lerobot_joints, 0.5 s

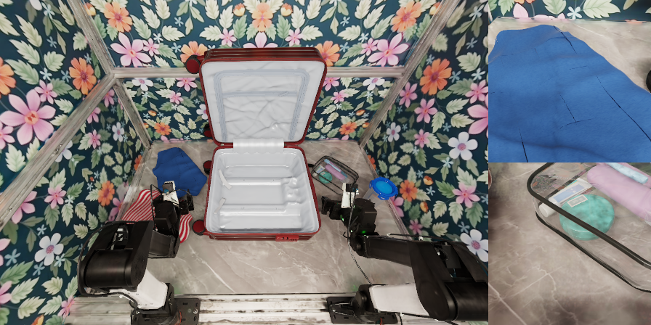R joints -1 83 17 39 -2 5, 359 -307 69, 89 1 -46, -4 -100 -9, 94. L joints 1 94 16 64 -9 0, 381 334 88, 95 16 -27, 15 -99 -4, 94. Camera -47 62 805, 63 0 -77, -1 -100 0
{"right_j1.pos": -0.7, "right_j2.pos": 83.3, "right_j3.pos": 17.3, "right_j4.pos": 39.2, "right_j5.pos": -1.5, "right_j6.pos": 5.4, "right_grip.pos": 100, "left_j1.pos": 1.2, "left_j2.pos": 94.5, "left_j3.pos": 16.1, "left_j4.pos": 64.0, "left_j5.pos": -8.5, "left_j6.pos": 0.1, "left_grip.pos": 100}

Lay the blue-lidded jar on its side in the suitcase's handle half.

{"right_j1.pos": 0.4, "right_j2.pos": 78.3, "right_j3.pos": 15.6, "right_j4.pos": 37.5, "right_j5.pos": 13.7, "right_j6.pos": 9.6, "right_grip.pos": 100, "left_j1.pos": 1.2, "left_j2.pos": 94.5, "left_j3.pos": 16.1, "left_j4.pos": 64.0, "left_j5.pos": -8.5, "left_j6.pos": 0.1, "left_grip.pos": 100}
